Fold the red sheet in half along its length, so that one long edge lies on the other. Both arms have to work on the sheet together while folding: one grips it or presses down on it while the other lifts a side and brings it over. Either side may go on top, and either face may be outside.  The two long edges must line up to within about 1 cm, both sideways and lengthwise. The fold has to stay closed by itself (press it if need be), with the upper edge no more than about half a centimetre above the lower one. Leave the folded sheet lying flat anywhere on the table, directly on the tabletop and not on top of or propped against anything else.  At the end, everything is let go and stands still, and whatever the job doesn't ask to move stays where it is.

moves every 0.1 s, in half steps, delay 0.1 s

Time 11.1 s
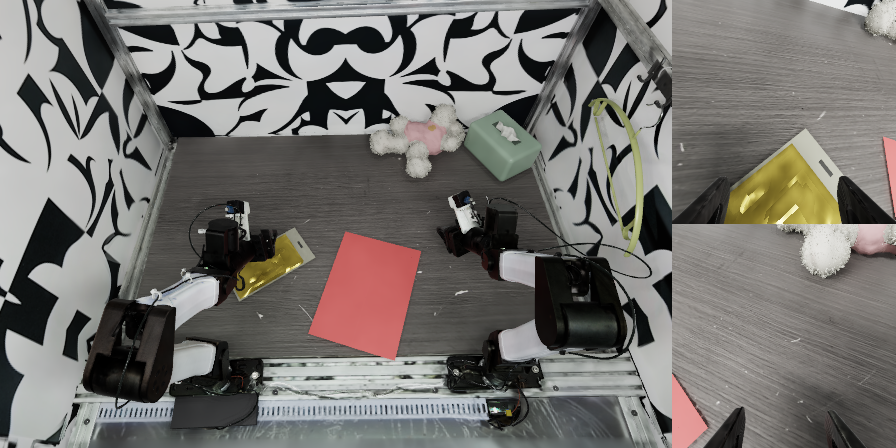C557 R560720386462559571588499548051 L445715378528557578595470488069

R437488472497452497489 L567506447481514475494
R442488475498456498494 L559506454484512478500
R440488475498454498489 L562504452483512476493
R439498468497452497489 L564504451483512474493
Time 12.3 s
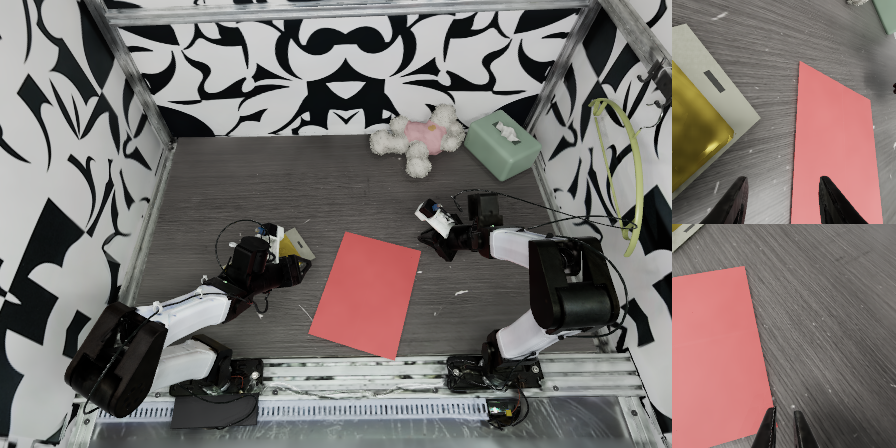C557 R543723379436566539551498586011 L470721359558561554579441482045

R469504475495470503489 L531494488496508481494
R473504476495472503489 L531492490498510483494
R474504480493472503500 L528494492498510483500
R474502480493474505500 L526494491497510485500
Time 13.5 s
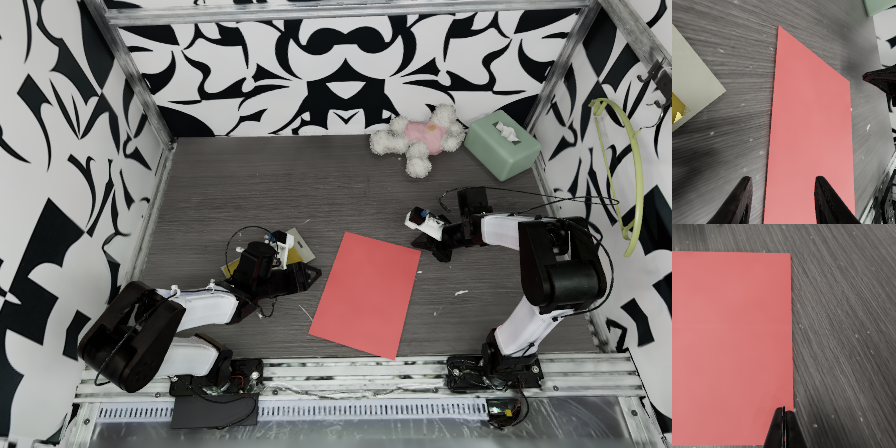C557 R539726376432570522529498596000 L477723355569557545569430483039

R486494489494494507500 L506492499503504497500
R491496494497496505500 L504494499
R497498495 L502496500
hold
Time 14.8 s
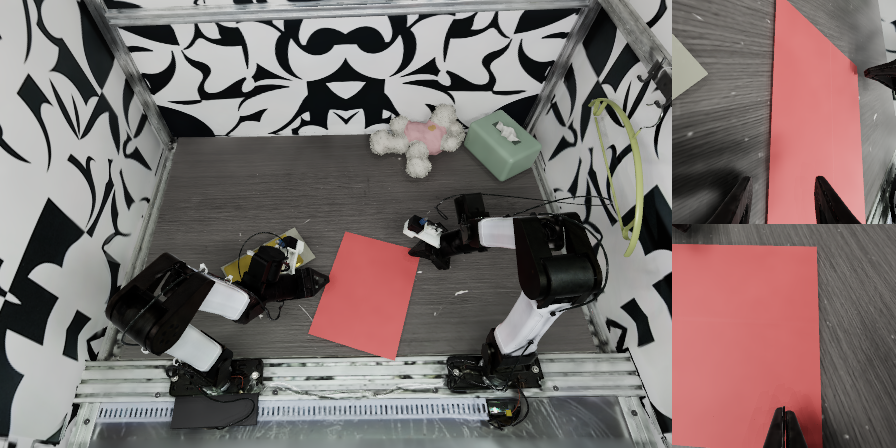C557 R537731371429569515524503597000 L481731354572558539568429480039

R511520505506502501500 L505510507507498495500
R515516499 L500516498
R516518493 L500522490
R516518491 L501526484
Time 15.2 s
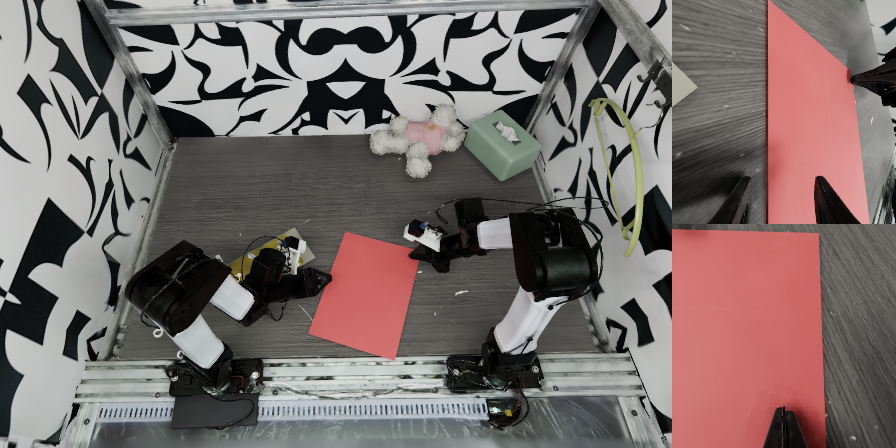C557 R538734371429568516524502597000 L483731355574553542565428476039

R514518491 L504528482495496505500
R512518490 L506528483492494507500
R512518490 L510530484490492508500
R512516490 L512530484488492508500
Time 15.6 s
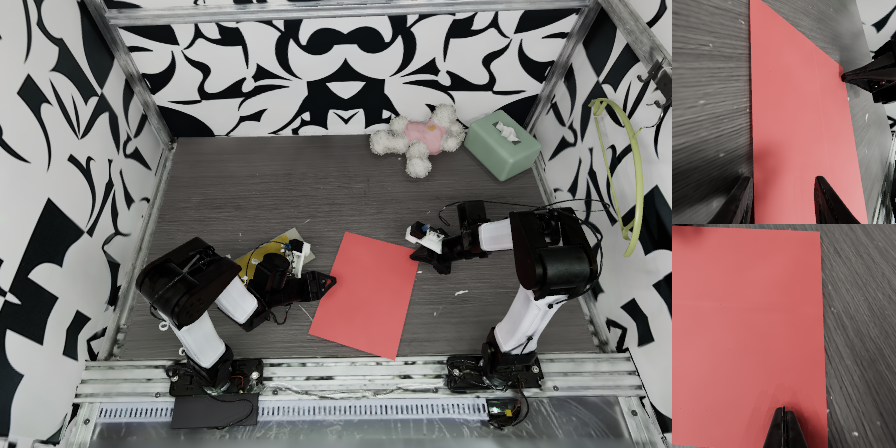C557 R538735371427567517523500597000 L486731353576550542563427473039

R512516490 L514530485488492508500
R512518490497502495500 L515530487488492510500
R512516490497504495500 L509524496488492510484
R512518490497504497500 L501518506490492510484
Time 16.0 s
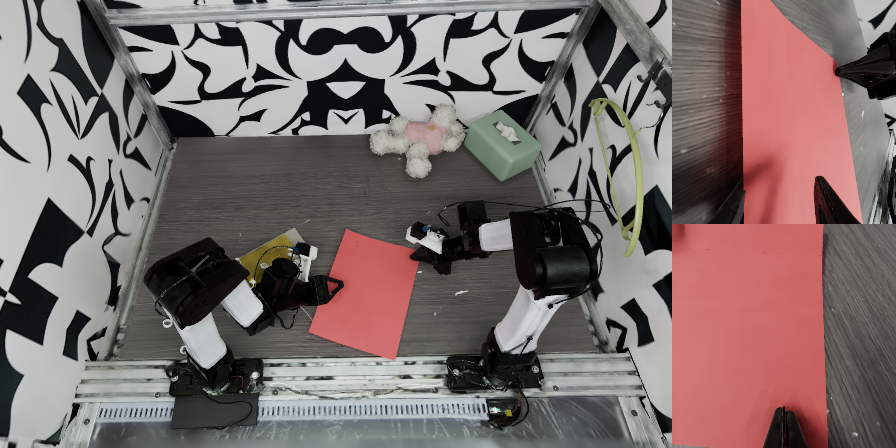C557 R538735371427566517523500597000 L491731351576550541563427473035

R512516492495504495500 L493508515490490508468
R511516494495504495500 L492496519495492505476
R510516494495504493500 L497484514498492508492
R510514494495504493500 L504476511502494509500
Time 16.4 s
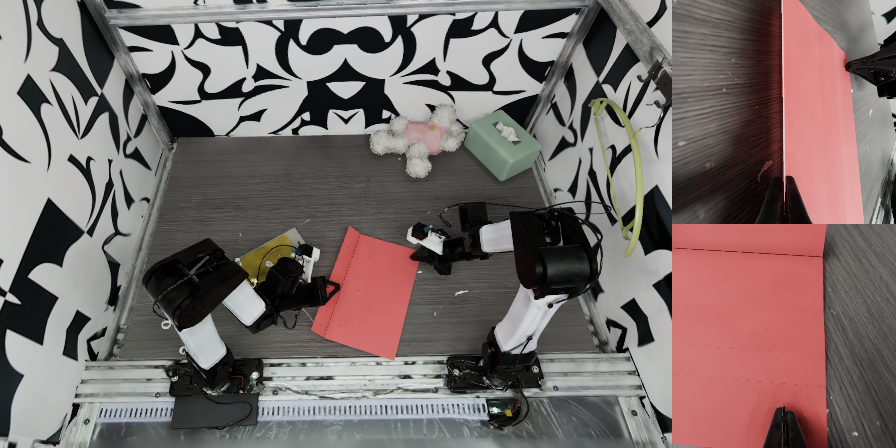C557 R539735371426565518523499597000 L491733351574554539565428477001

R510514494495502493500 L508476508504496511500
R508512493495502493500 L504486511504494509500
R508512493493502492500 L504488511506494511500
R508512493495502493500 L504486511507494514500
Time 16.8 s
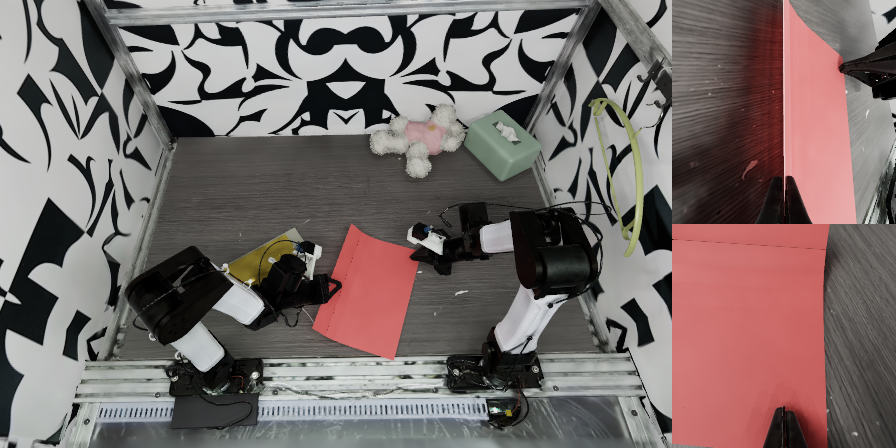C557 R539735371426565518523499597000 L492730350572556540567430477001

R510514494493502492500 L506480511509496516500
R508514493493502492500 L506478511509496516500
R508512493495502493500 L504482511509496516500
R508512493495502493500 L501486513507496514500
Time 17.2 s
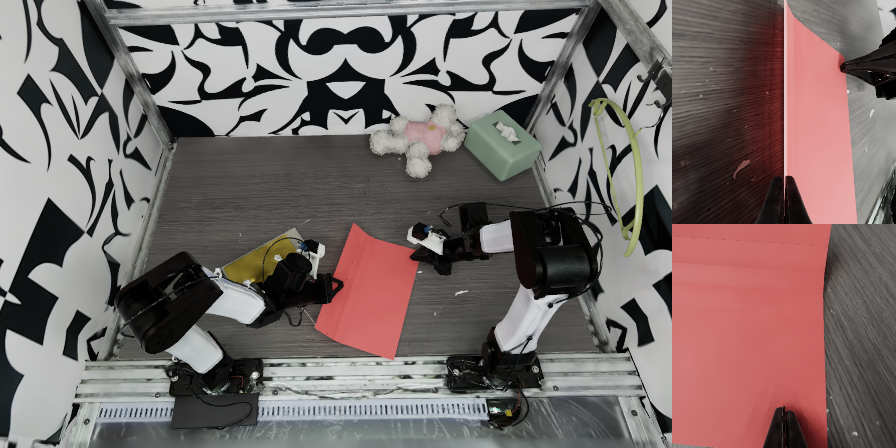C557 R539735371426565518523499597000 L493728350569560541571434476001

R508512493495502493500 L497490512506496510500
R508512493495502493500 L497492514507496508500
R508512493495502493500 L497492512505496505500
R508512493495502493500 L499490512505496503500
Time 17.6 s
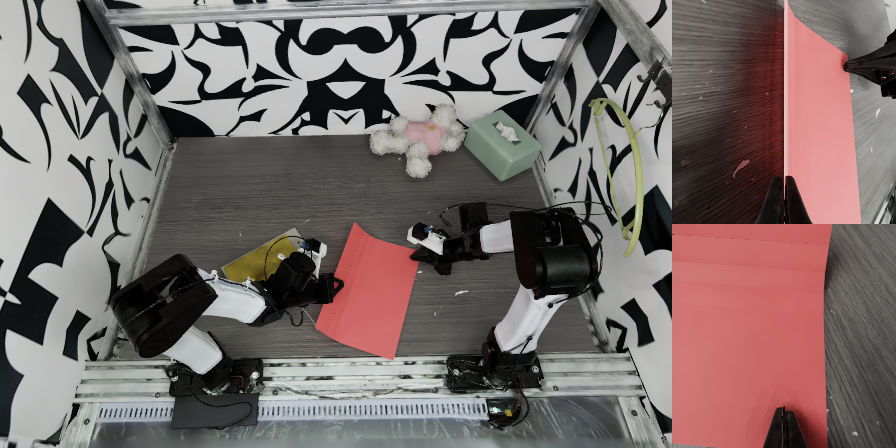C557 R539735371426565518523499597000 L493728350567562541574437475001

R508512493495502493500 L501488513505496503500
R508512493495502493500 L502488511
R508512493495502493500 L502490511
R508512493495502493500 L500492510
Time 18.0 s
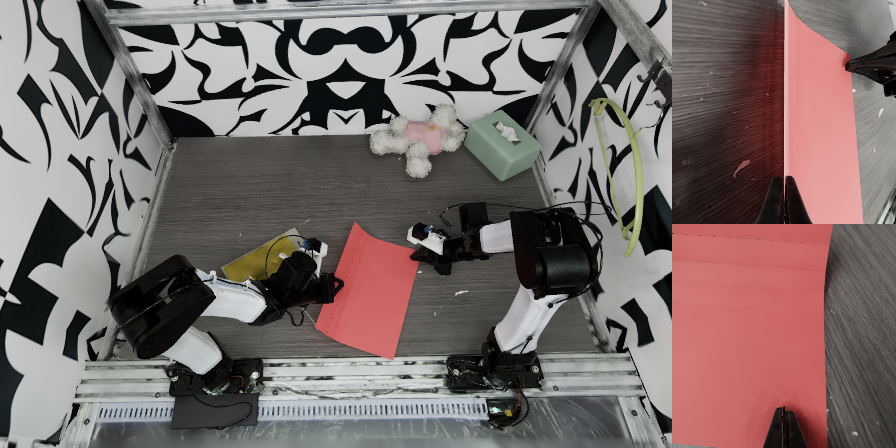C557 R539735371426565518523499597000 L493728350566563542575438475001

R508512493495502493500 L500494510
R508512493495502493500 L500492508
R508512493495502493500 L502492509
R508512493493502492500 L503492507
R508512493495502493500 L503492507
R508512493495502493500 L503492507
R508512493495502493500 L503494507
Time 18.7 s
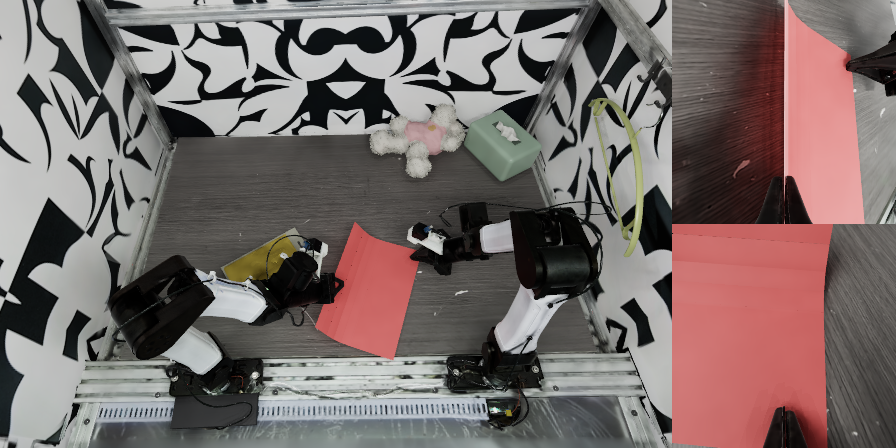C557 R539735371426565518523499597000 L493727350565563542575439475001

R508512493495502493500 L501494506
R508512493495502493500 L503494507
R508512493493502492500 L501494506
R508512493493502492500 L503494507
R508512493495502493500 L503494507
R508512493495502493500 L501494506
R508512493495502493500 L503494507
R508512493495502493500 L501494504
R508512493495502493500 L501494504
R508512493495502493509 L512480501506500511509
R508512493495502493500 L523466497511500525500
R508512493493502494500 L535460491514498538500
R505512489493502494500 L526474485514496550500
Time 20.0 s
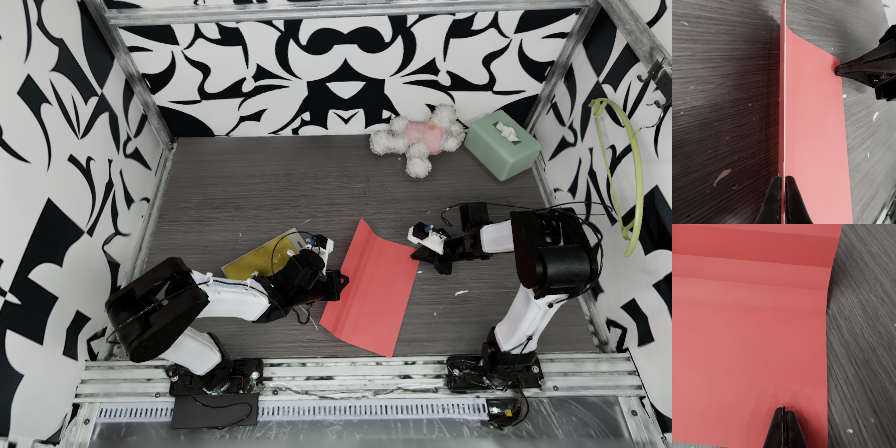C557 R539735372426565519524498597000 L498722351564563544577442472001

R503512488493500494500 L518492483516496557500
R503512488493500494500 L512504484517496563500
R503512488493500494500 L512522484516496567500
R503512488493500494500 L512530484516496569500
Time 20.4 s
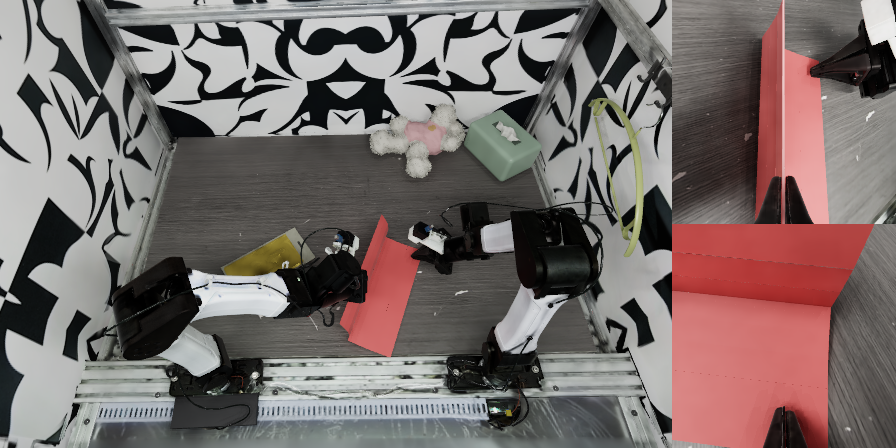C557 R539735372426565520524498597000 L508714348552569550585459467002

R503512486491500494500 L506540483518496569500
R503512486491500494500 L501544484518494569500
R501512486491500494500 L495554485517492571500
R501512486491500494500 L495556487517492571500
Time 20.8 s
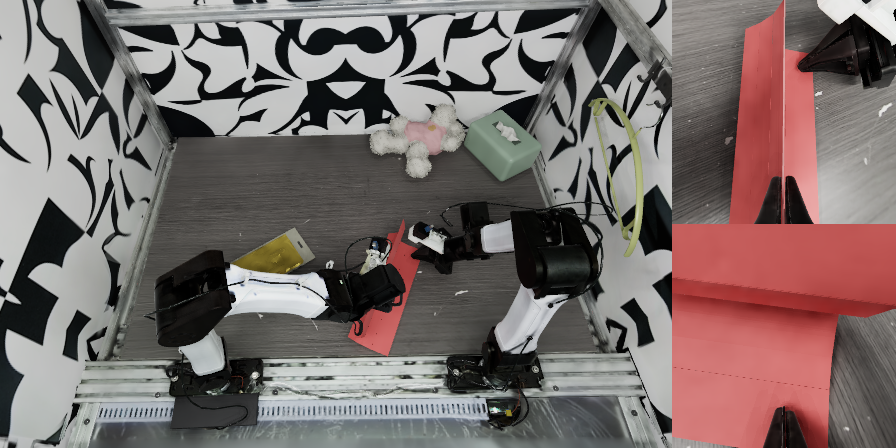C557 R539735372426565520524497597000 L518714344536574557592483463002

R501512486491500496500 L488562487517492571500
R503512486491500496500 L484566490517492571500
R503512484491500496500 L475572491517492571500
R501514484491500496500 L469576493517492573500
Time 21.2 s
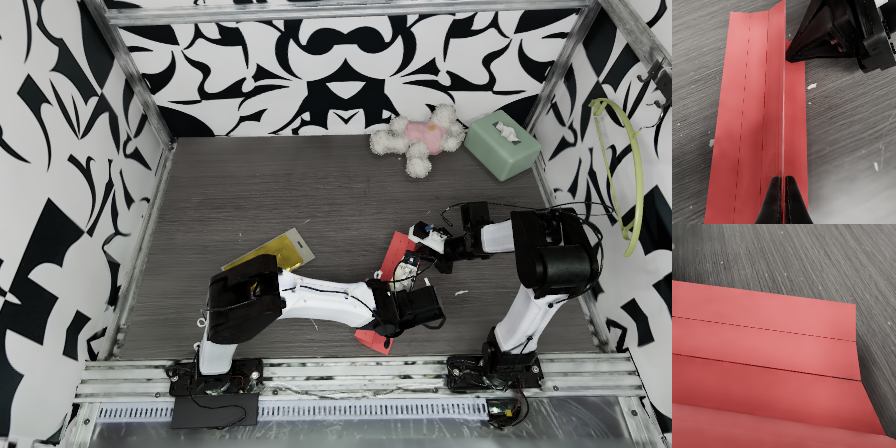C557 R540735373427565521524497597000 L527719341519575564593508463001

R498510483489500495500 L460580495519492574500
R497506485489500495500 L454580496518492576500
R490498488489500495500 L454568496511494560500
R483490492488498497500 L455554498505496542500
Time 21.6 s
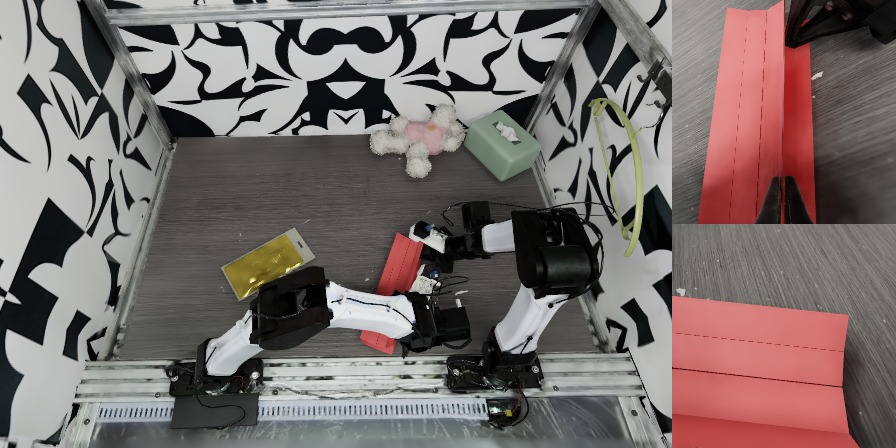C557 R540735373427565521525496597000 L530726342498570572588535468001

R505474485490498498500 L463542510498496528500
R527460479492498498500 L473534523497498524500
R550446478494498501514 L476534534497498524500
R560430487499496504509 L470538534496498528500
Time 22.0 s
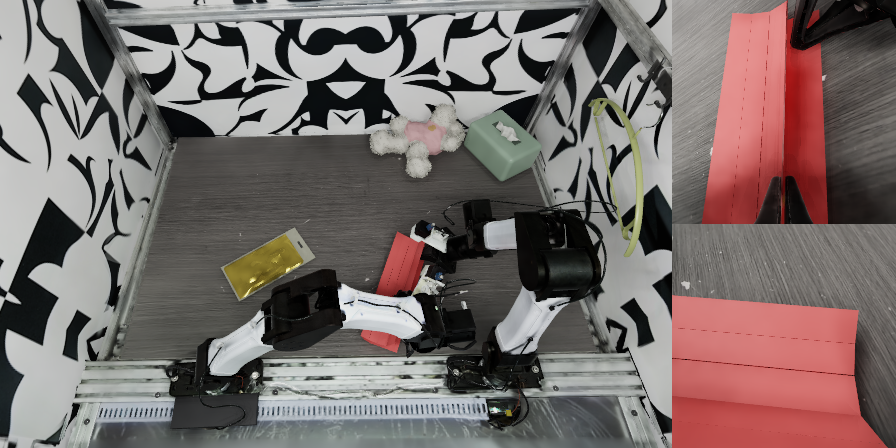C557 R544734371430569518526501596003 L531727345495567574588538471001

R554424497505494505500 L462544522493502531500
R537418510508490508516 L454546504490504535517
R524416522508490508518 L446546492488506538517
R513416534510490510529 L453544480486504538524
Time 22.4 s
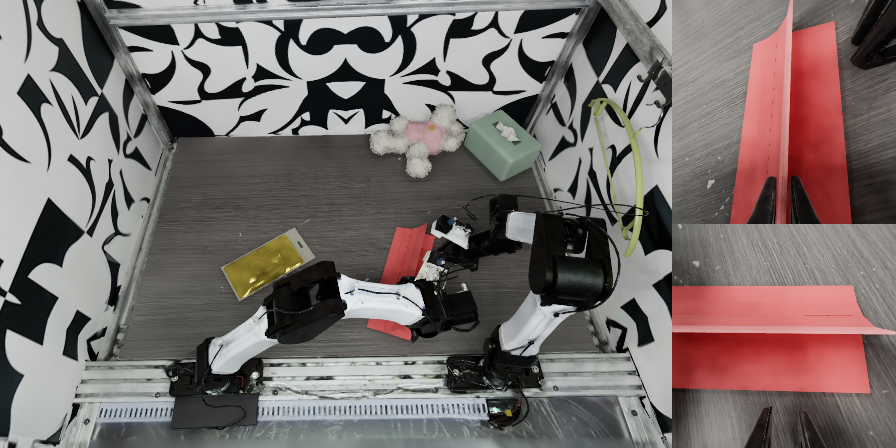C557 R555728370432572517528504596021 L534726352496564576590536474013

R508422537510492510519 L461544473484504537514
R503434531508492512529 L476538468484504537521
R500442529506494511519 L482538461483504539515
R494448525505496513519 L473526455482504543522
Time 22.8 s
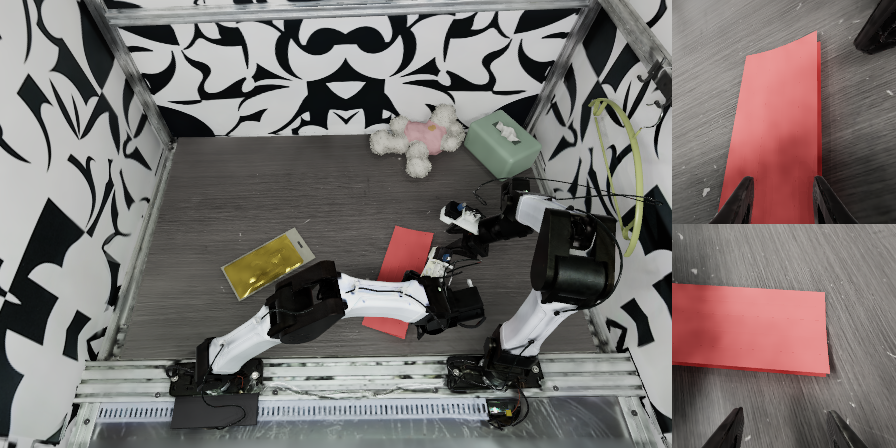C557 R559721376433572517526502597058 L538722353498564577591534474041

R492450525506496511510 L462518451484502544515
R489454520506496511506 L452518450484502546508
R488458518508498512500 L442520457484502546514
R488462516508498512500 L435530461484502546514
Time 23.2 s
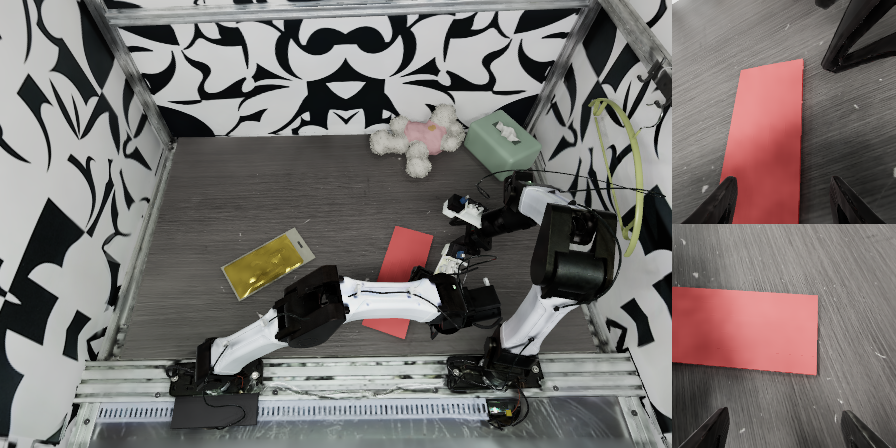C557 R560719377432572515525503597072 L543716351499564577591532474062

R487466513510498512500 L432536465484502546508
R488464518510498512500 L436532465484502544500
R488464518510498512500 L442526467485502540500
R486464517510498512500 L446524466486502538500
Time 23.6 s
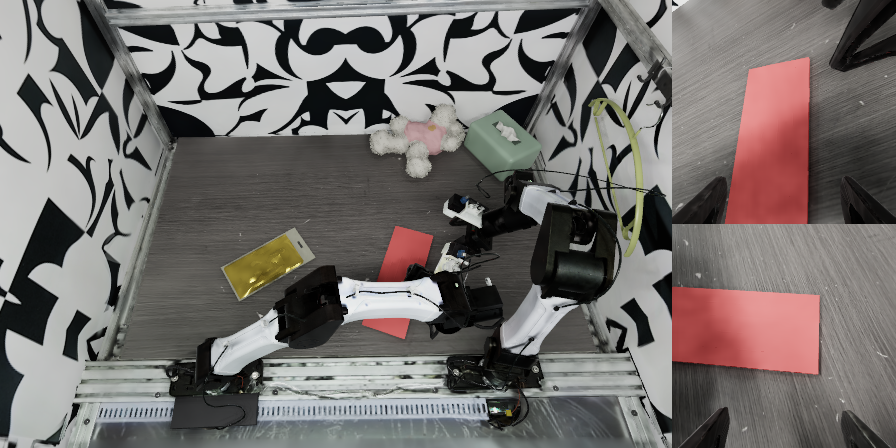C557 R560718377432572514524504597072 L541713350497564576590536474073

R486468515510500510500 L444526465486502538500
R488478510508500510500 L446524466486502538500
R490484506505500507500 L446526468486502538500
R495486505505500503500 L447530470486502536500
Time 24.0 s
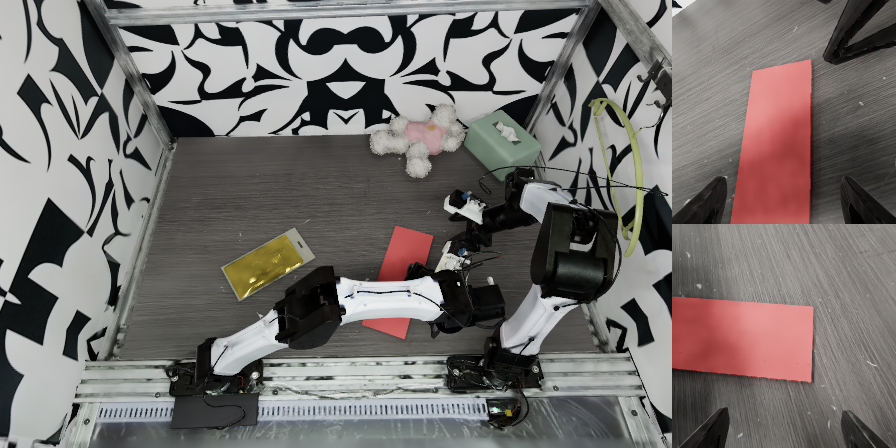C557 R559716379429569516524502597072 L541711349496564576590536474073

R497490503 L445536470486502538500
R499492504 L445540470486504538500
R501494504 L447540470486504536500
R502496502 L449540470486504536500
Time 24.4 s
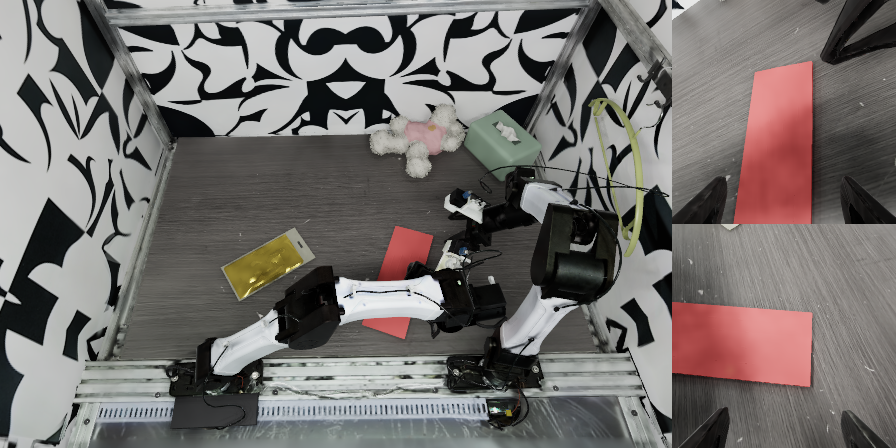C557 R559714379428568517524501597072 L541710349496564576589536474073

L447540470486502536500
L449538472486502536500
L454536478487502532500
L458532485488500526500
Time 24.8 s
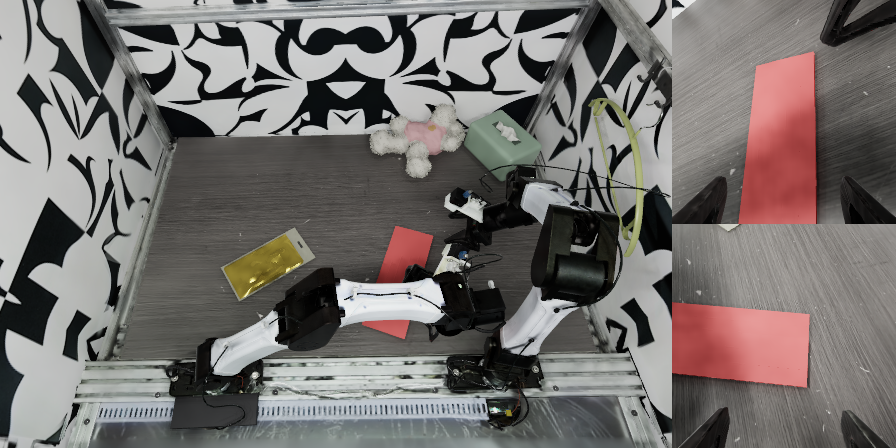C557 R559714379428567518524500597072 L539711347493566575587540472073

L467526491491500521500
L477516495495500515500
L486508499498500510500
L492504500
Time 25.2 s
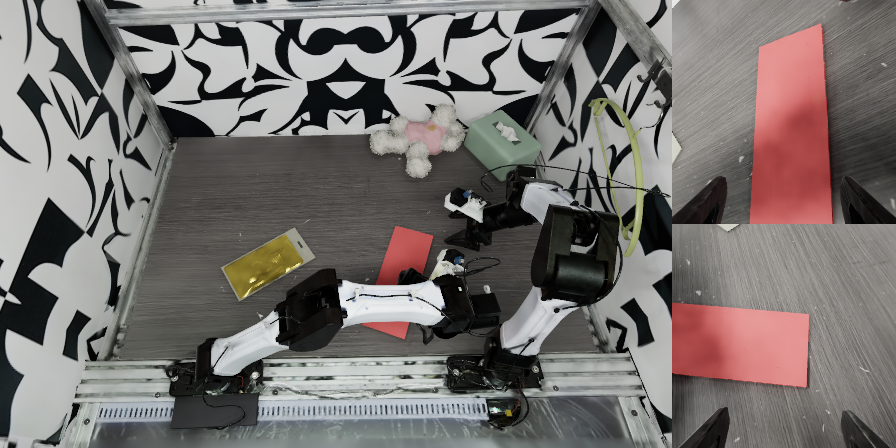C557 R559714379428567518524500597072 L535714346488568572583546470073

hold
hold
hold
hold
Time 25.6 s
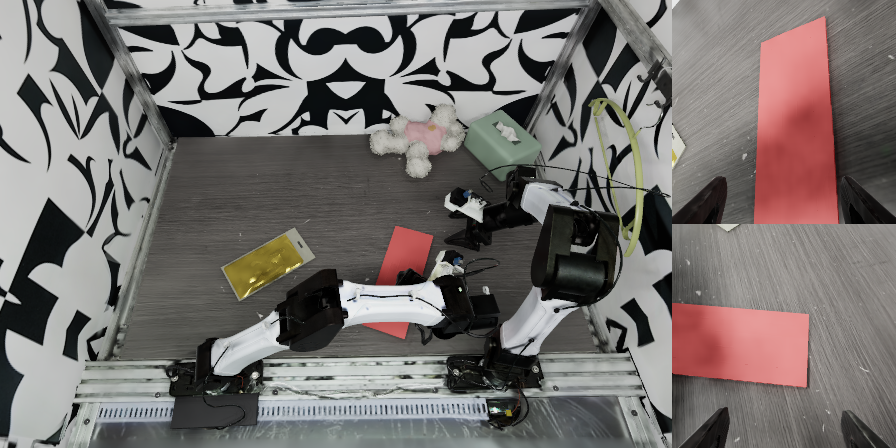C557 R559714379428567518524500597072 L534715345487568572582548470073

hold
hold
hold
hold
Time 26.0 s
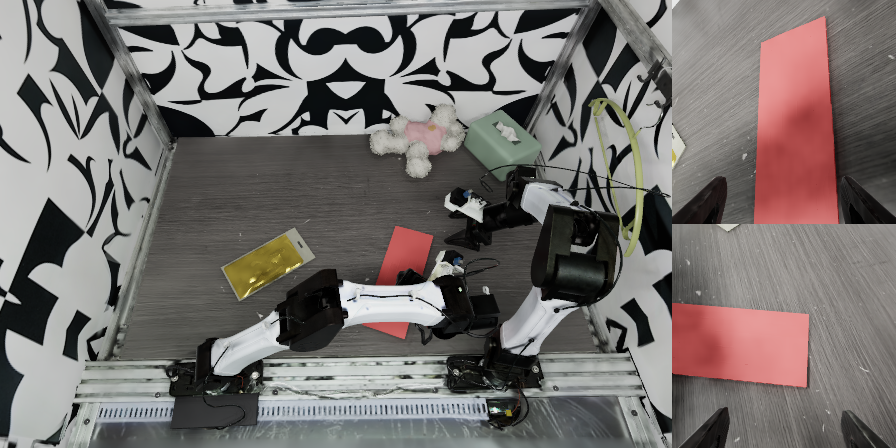C557 R559714379428567518524500597072 L534715345487568572582548470073

hold
hold
hold
hold
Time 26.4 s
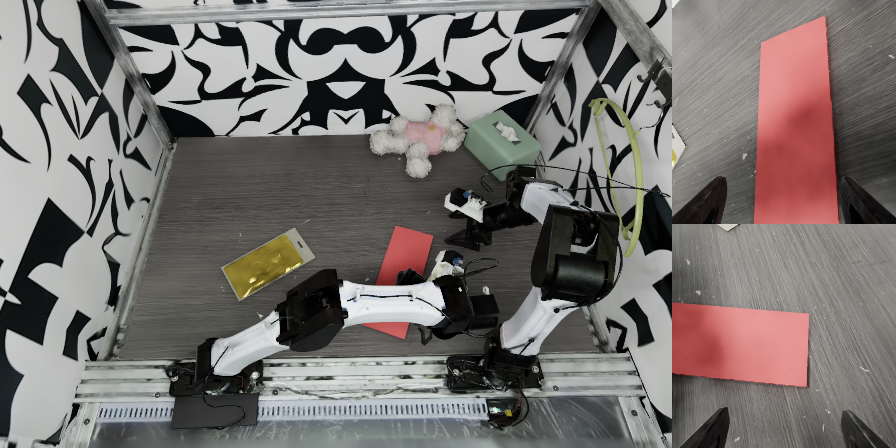C557 R559714379429568518524500597072 L534715345487568572582548470073

hold
hold
hold
hold
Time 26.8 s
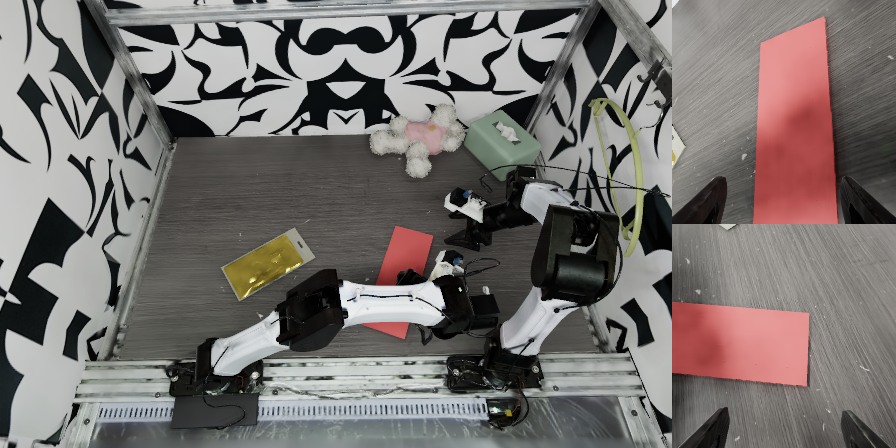C557 R559714379429568518524500597072 L534715345487568572583548470073

done
